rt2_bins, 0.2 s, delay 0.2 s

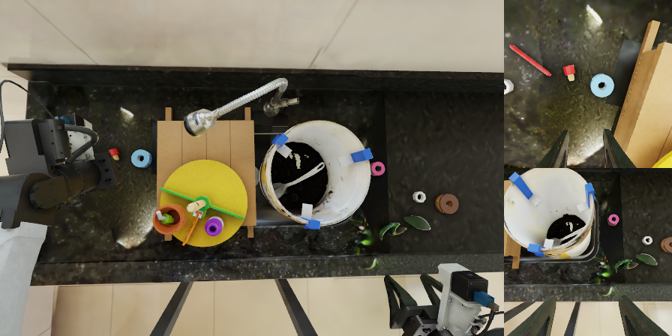R 287 -321 260, 57 0 -82, 0 -100 0, 69. L 507 278 136, 24 4 -97, 23 -97 1, 37. Camera 459 -10 692, 8 -7 -99, -1 -100 6

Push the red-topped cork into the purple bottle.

0 128 128 128 128 128 128 67 135 136 114 127 129 136 150
